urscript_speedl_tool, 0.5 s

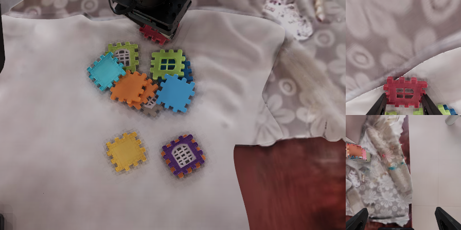R 406 402 436, -7 89 45, 99 2 12, 95. L -85 689 412, -3 100 0, 87 2 -49, 50. Camera 711, -8 93 35, 100 9 0

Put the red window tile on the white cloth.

speedl(in_tool([0.000, 0.000, 0.000, 0.00, 0.00, 0.00]), a=5) # right
rq_move(0) # right
speedl(in_tool([-0.072, -0.011, -0.063, 0.00, 0.00, 0.24]), a=5) # left
rq_move(148) # left
